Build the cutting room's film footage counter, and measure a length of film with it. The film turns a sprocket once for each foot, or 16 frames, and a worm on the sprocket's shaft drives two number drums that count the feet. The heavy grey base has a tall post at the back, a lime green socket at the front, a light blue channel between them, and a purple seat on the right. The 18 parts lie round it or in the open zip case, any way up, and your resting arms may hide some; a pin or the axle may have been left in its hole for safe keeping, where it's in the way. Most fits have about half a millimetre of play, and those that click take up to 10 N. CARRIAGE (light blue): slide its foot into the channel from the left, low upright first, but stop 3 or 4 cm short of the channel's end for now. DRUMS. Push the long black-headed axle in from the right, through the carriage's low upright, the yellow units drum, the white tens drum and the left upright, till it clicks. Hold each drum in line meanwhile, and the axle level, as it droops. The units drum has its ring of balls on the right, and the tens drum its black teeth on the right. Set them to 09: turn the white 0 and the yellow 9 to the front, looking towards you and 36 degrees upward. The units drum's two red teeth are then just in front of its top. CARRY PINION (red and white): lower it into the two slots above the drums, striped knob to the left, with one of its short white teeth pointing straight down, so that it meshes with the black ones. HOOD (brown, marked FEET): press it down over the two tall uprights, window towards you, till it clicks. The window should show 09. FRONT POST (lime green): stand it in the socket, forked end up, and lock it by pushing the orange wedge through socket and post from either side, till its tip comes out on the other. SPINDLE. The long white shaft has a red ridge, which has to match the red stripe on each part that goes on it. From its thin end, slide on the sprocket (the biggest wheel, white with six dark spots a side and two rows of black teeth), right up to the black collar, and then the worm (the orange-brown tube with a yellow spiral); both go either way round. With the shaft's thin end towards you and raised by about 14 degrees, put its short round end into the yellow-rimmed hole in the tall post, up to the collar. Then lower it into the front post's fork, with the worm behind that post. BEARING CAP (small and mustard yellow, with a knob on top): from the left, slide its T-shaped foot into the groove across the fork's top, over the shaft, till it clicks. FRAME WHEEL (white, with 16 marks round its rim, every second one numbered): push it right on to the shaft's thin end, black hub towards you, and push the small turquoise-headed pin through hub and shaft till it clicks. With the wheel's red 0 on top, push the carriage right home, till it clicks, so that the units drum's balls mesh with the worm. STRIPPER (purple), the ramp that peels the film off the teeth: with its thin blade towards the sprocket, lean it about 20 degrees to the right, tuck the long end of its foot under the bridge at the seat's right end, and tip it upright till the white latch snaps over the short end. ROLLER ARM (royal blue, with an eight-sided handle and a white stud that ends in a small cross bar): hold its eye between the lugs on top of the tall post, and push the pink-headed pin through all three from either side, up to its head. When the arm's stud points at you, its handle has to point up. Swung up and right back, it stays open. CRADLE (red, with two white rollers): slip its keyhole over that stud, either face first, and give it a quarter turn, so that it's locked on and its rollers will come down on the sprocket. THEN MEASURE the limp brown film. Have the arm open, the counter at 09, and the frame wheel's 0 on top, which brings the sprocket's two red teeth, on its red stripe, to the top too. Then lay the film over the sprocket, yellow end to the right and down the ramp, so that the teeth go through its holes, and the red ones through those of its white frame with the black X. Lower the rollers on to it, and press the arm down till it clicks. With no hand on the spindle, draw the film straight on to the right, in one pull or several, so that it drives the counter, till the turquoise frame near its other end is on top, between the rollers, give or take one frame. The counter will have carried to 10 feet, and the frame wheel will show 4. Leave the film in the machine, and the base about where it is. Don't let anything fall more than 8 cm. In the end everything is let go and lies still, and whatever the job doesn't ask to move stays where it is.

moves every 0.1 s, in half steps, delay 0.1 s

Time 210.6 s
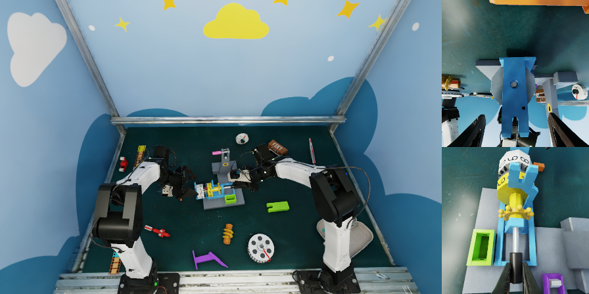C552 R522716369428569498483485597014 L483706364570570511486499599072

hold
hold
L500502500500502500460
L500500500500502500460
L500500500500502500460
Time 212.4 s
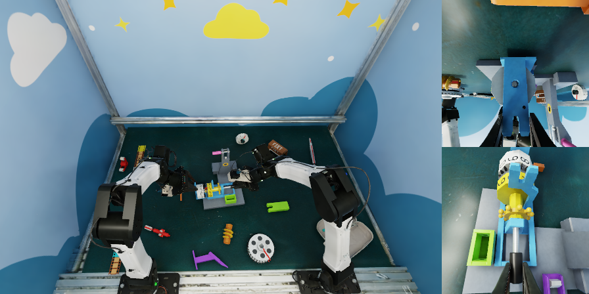C552 R522716369428569498483485597014 L483706364570570511485500599028

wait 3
R493500500500502500490
R486500500499504502490
R483500503
R482500502
R477500501
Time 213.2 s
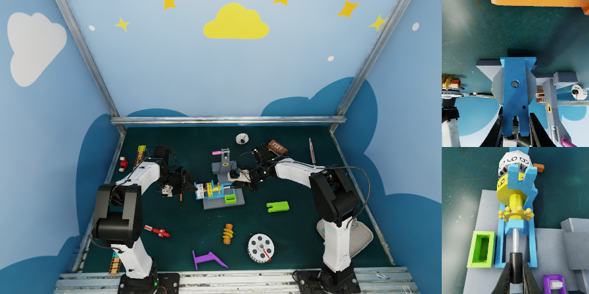C552 R521716369427568497484487598014 L483706364570570511485500599028

R476498500
R478498499
R483498500
R489498502
R489498502
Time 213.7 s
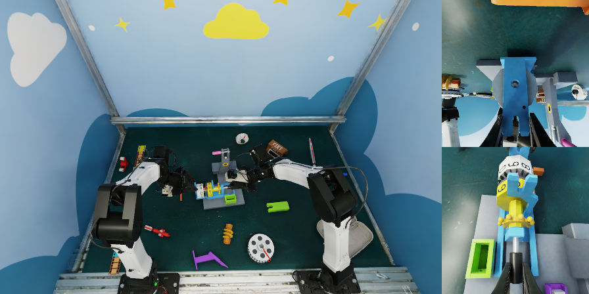C552 R519716368427568497485487598014 L483706364570570511485500599028

R490498503
R490498503
R493498503
R496498502
R499498504
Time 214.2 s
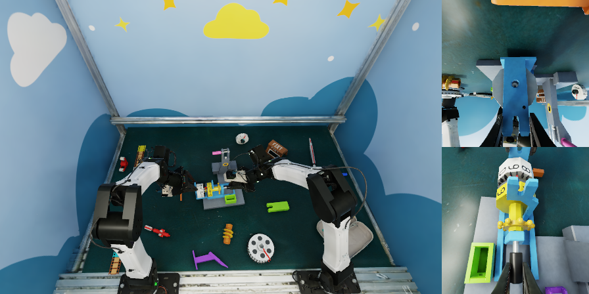C552 R518716368427568498485486598014 L483706364570570511485500599028

R502500504
R502500504
R502500504
R502500504
R502500504
R502500504
R502500504
R502500504
R499498504
R495496504
R490496503500500497490
R487498501
R489498502
R492498501
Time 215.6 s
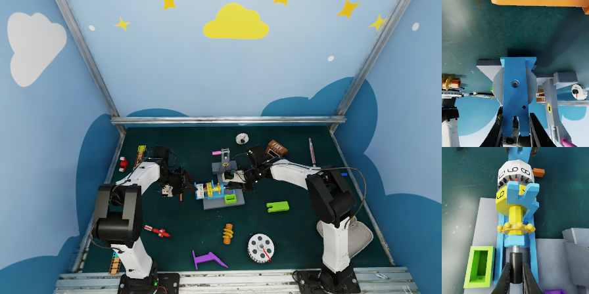C552 R517716368428570499485486598014 L483706364570570511485500599028

R493498503
R493498503
R493498503
R493498503
R493498503
R493498503
R493498503
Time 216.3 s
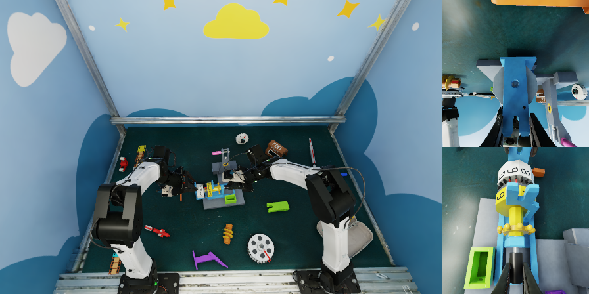C552 R517716368428570498485487598014 L483706364571570511485500599028

R495498504
R495498504
R496498502
R496498502
R496498502
R493498503502498504490
R490496503499498504490
R487494501499496504490
R486494500
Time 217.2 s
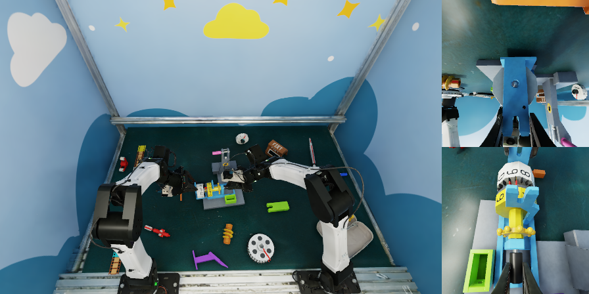C552 R515716368428569497484488598014 L483706364571570511485500599028

R493494500
R493492500
R493492500
R493492500
R493494500
R493494500
R493494500
R493494500
R493494500
R493494500
R493494500
R494494501
R493494500
R497496500 L500502500499502502514
R499500502500500500490 L500502500499502502511
L502500501500502500510
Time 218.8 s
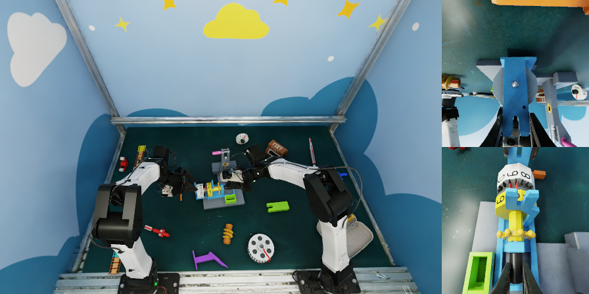C552 R514716368428569496484488598014 L483707363570570510487500599039

L498494503
R507498500 L497488505
R509498501 L497490505
R509498501 L498490503
R509498501 L499490504
R507500500 L499490504
R506500499 L499490504
R504500498 L501490506
R504500498 L499490504
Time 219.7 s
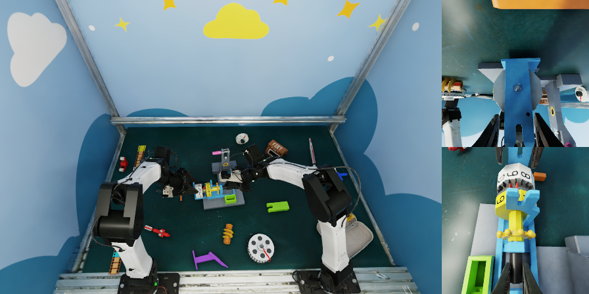C552 R514716368428569496484488598014 L484708363570571509487500599039

R504500498 L500492503
R504500498 L499494502
R504500498 L500494500
R504500498 L500496500
R504500498
R504500498
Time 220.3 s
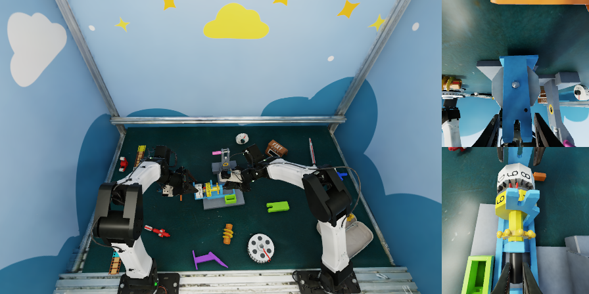C552 R514716368428569496484488598014 L484707364570570510487500599039

R504500498
R504500498
R503498502507500500490 L490492493497500500500
R503498507512502501490 L482486487
R501498508513502502490 L482486487
R503496510514502500490 L482484490
R501496508514502500490 L486484492
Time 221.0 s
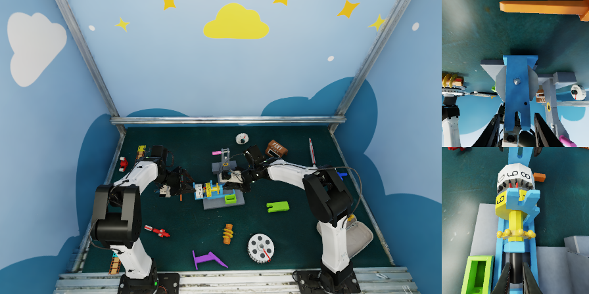C552 R514716368427568498484486598014 L481705362570570510485501599039

R501496508514502500490 L486486495
R501496508514502500490 L489488495
R503498507513502499490 L491488496
R503498502511502498490 L492488497
R504500501511500498490 L490486500504504501500
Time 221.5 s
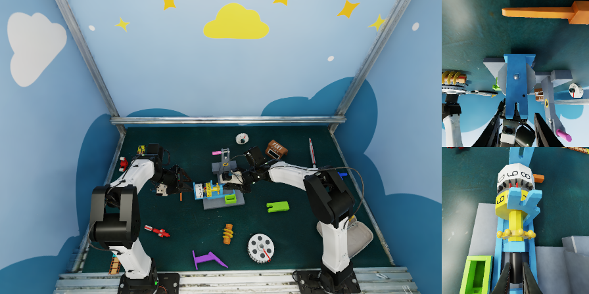C552 R514716368426567500484482597014 L478702363570570510485501599039

R504500501510500497490 L492490501
R504500501510500497490 L494494498
R504500501508500496490 L500496497
R504500501507500497490
R504500501505502496490
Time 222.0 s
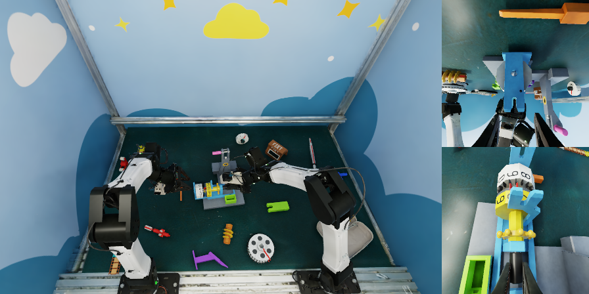C552 R514716368426567501484480597014 L477701363570570510485501599039

R504500501505502496490
R503500500505502496490
hold
hold
hold
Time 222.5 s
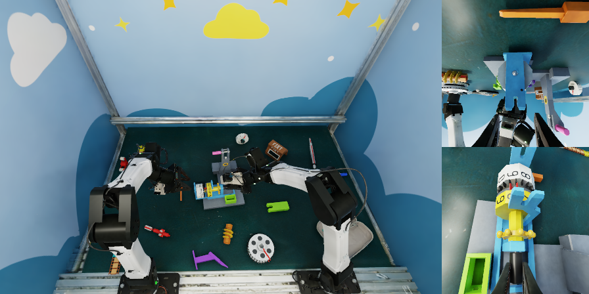C552 R515716368426568503484478596014 L477701363570570510486500599039

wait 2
R500502503500500500490
R498502503497500500490
R498502503497500500535
R496500502497500500535
R497500500497500500526
hold
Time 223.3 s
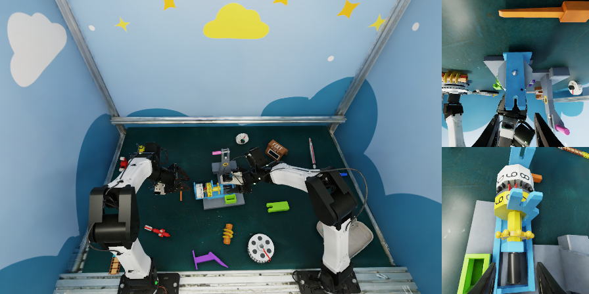C552 R514716368426567504484477596048 L477701363570570510487500599039

R498504499
R500506497
R500506497
R500508497
R502510494494500498500
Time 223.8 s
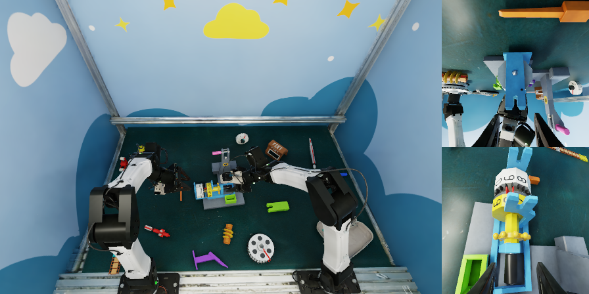C552 R514715369426567505485476596048 L477701363570570510487500599039

R502512494494500498500
R503514492494500498500
R502512494
R501510496
R501510496
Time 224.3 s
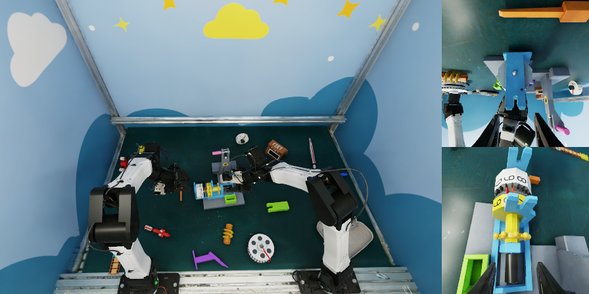C552 R514715368426567504485477596048 L477701363570570510487500599039

R500510497
R500510497
R500508497
hold
hold
R511492495
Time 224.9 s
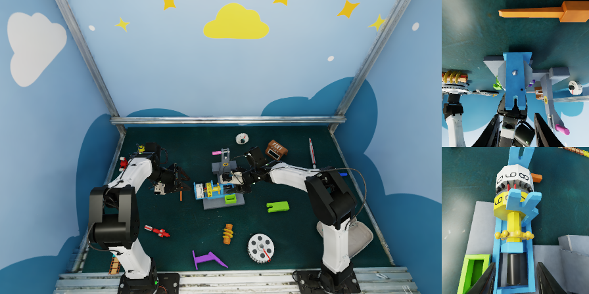C552 R514716368426567503484479596048 L477701363570570510487500599039

R522486493501498498500
R529478491
R536470491
R535460495
R532450500508500503500
R522456501508498503500
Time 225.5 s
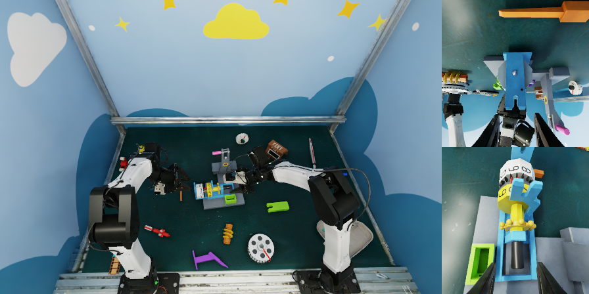C552 R519714368427568502485481597048 L477701363570570510487500599039

R514468498506498502500
R509476494
R508478496506498502500
R507476497506498502500
R507476497506498502500
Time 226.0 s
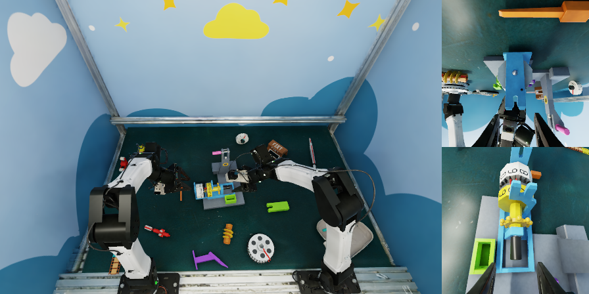C552 R520713368427568502484481597048 L477701363570570510487500599039

R506480499506500502500
R504486498
R503496500
hold
hold
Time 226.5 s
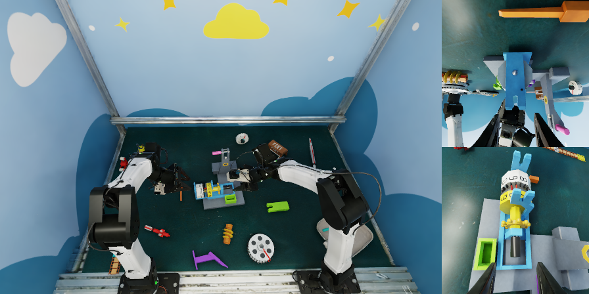C552 R520710367426567503484478596048 L477701363570570510487500599039

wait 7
R497496505500506507500 L498502496508512506500
R494490508499514512500 L499504492516524512500
R494482501497518515500 L495506489523534516500
R491466499499518519500 L490510486526540518500
R490450498499520522500 L488514482528544522500
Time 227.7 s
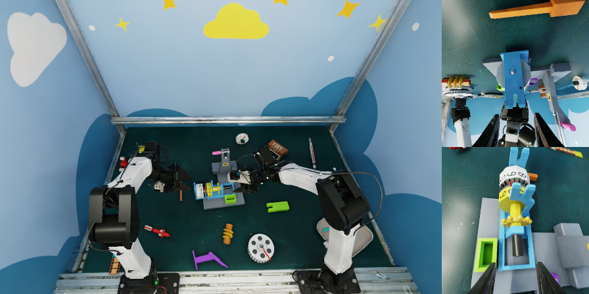C552 R521711366424565507491480598048 L477700362569572509498489599039

R488444496500522524500 L485516480528546522500
R487440491498524528500 L483518478527548524500
R488438486496528529500 L482516477528550522500
R489430480494532533500 L482516477528552522500
R488422472495536535500 L481516475527552524500
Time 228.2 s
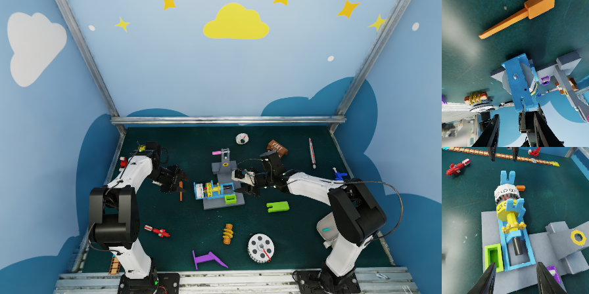C552 R522704363418555518510483598048 L475701360563578504526473593039

R490416469495540538500 L478516475527554524500
R495412469495546538500 L476514476527554521500
R496414468496546541500 L474514474527554521500
R496414468496544541500 L474514474525554520500
R496426475498538538500 L472514473523554519500
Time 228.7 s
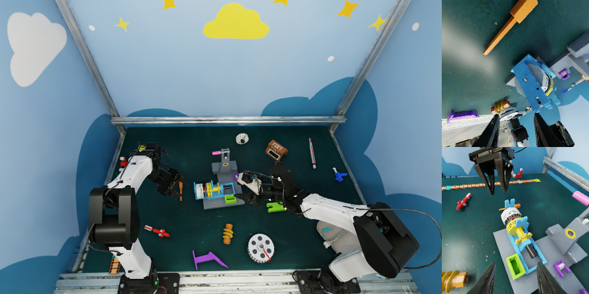C552 R522692351415540534533492594048 L472703356556583500555463575039

R495436482499534533500 L471516472521556519500
R496456492499526526500 L472518470521556519500
R497472498499520519500 L472518470521558519500
R497478505501516513500 L472518470519558518500
R497480508503512510500 L471518468517558517500
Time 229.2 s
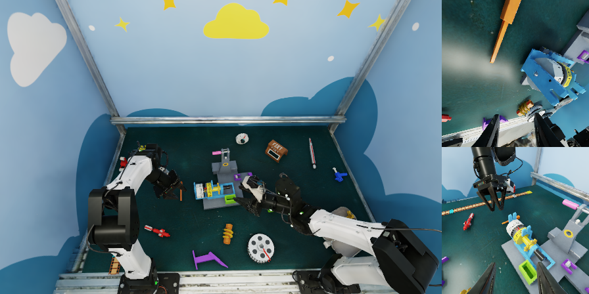C552 R522687346415531543545499590048 L469704353548587496578459547039

R497478508504508508500 L470520466516558516500
R497478508504506508500 L471520465514560515500
R495480507505506506500 L470520462512560514500
R495482507505506506500 L469522461511560515500
R497484505504504505500 L468522458510560514500
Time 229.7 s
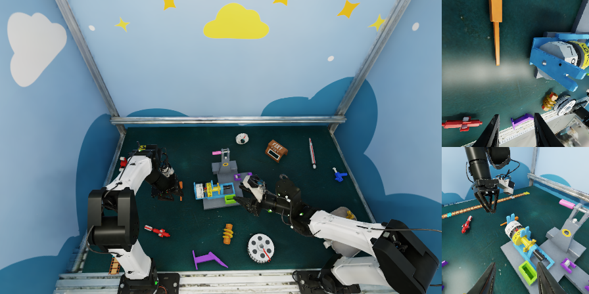C552 R521686346415529545547499588048 L466706349541591491591460513039

R498488503 L468522458508560513500
R499494502 L467522460506560512500
L467522460506560512500
L467522460505560511500
L468522458505562511500
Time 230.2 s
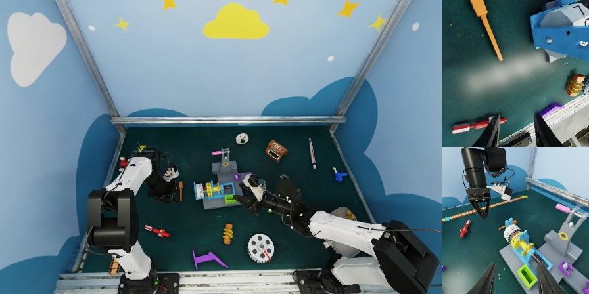C552 R521684347416527547548499588048 L462708345533594486591465478039

L467520460503562510500
L468520458501562508500
L468520458501562508500
L468520458500562507500
L468518458498562506500
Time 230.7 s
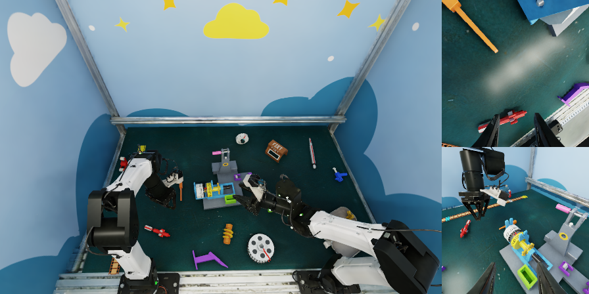C552 R521684347416527547548499588048 L458710341524595482578470446039

L470516459498562506500
L471518458497562505500
L469518456494562505500
L471516458492564504500
L471516458492564504500
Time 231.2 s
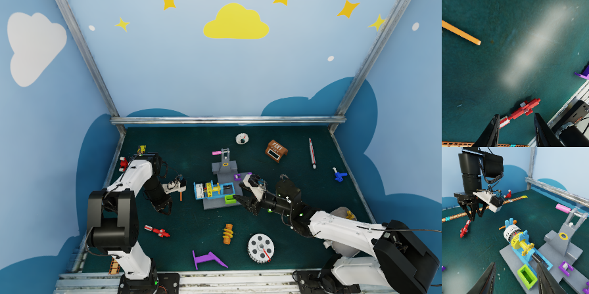C552 R521684347416527547548499588048 L454711338516596478555473421039

L472516456490564503500
L473516454489564502500
L474514457487564501500
L474514457487564501500
L475514456486564500500
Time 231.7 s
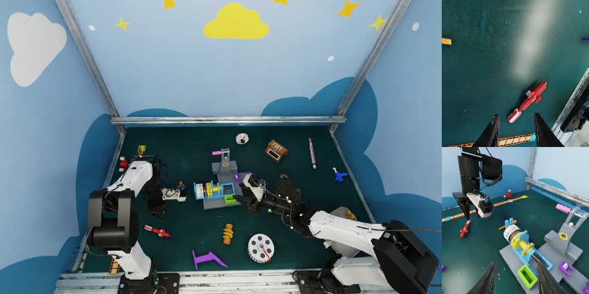C552 R521684347416527547548499588048 L451712335508596475524473407039

L478514455483562500500
L482512460483548500500
L483512461483548500500
L483512458481550499500
L484514457478554499500
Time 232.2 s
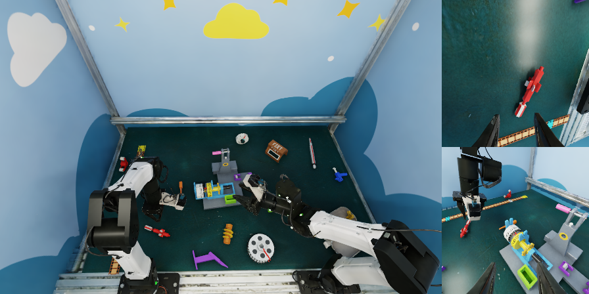C552 R521684347416527547548499588048 L448713333502596472496472404039

L487514456477554498500
L487512459477548498500
L489514460476542500500
L490514461477534501500
L494514464477526501500
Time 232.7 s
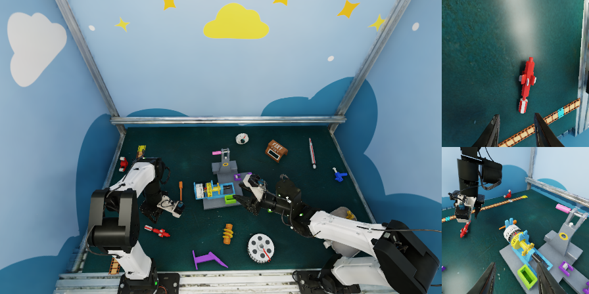C552 R521684347416527547548499588048 L447714332497595470471470409039

L493512465479518502500
L493512465480512503500
L491510467480510503500
L493510465482508505500
L493510465482506505500
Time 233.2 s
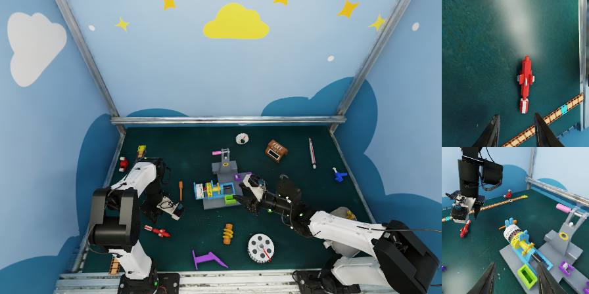C552 R521684347416527546548499588048 L447714331495595469466469411039

L494508471484504506500
L497504480488504504500
L497502490494502501500
L499500494
hold
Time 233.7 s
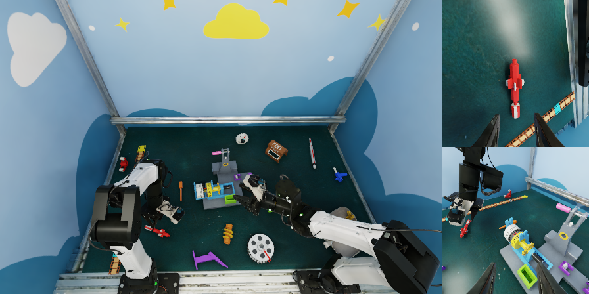C552 R521684347416527546548499588048 L446715328493592462464462415039

hold
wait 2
L499518504504498501500
L498534506509498501500
L498536510512498501500
L498536513512498501500
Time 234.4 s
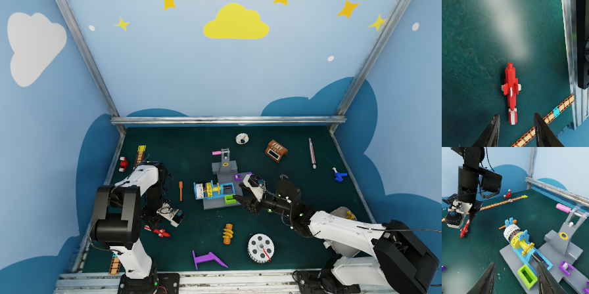C552 R521684347416527546548499588048 L446718325493591460464460416039

L498530513512498501500
L499530509509498501500
L497526508507498500500
L498520513507498500500
L498518510507498500500
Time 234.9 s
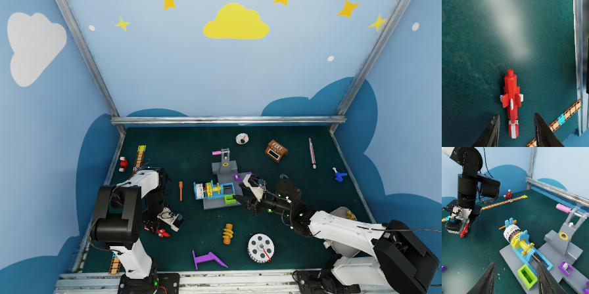C552 R521684347416527546548499588048 L446722324492592462464462415039

L498520506504498501500
L497522500
L496520502502498501500
L497516508
L498512510
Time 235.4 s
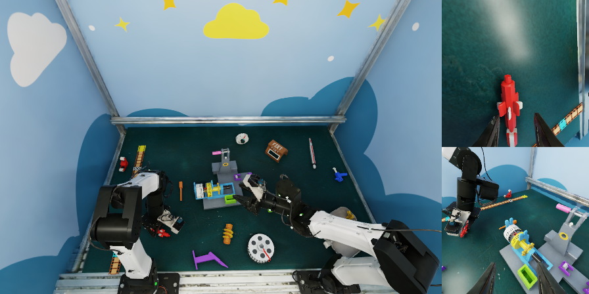C552 R521684347416527546548499588048 L446724322492592461464461415039

L496508512
L496508512
L498508510
L499508512
L498506510
L497504508
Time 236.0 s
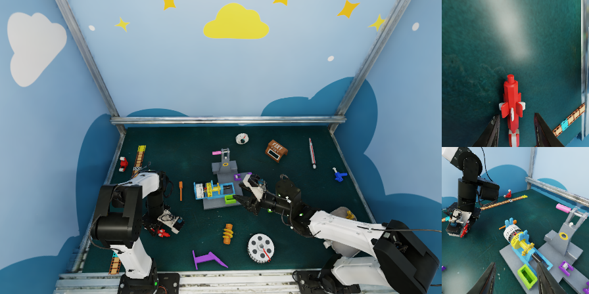C552 R521684347416527546548499588048 L446725323492592462464461415039

L498502506
hold
hold
hold
L500500500500500500461
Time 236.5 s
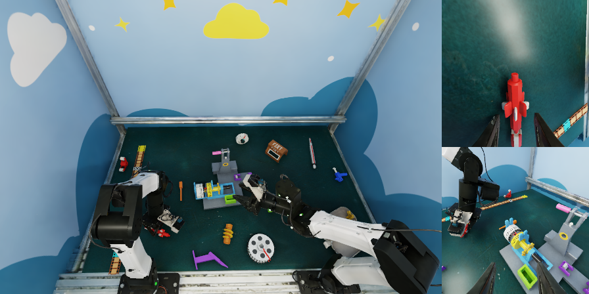C552 R521684347416527546548499588048 L445725323492592462465462415039

L500498500501500498461
L500500500500500500484
L502500501500500500489
L502498501500500500489
L502498501501500498489
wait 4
R504490512507514505500 L500480493497500500490
R506482523510530510500 L502460484493498500490
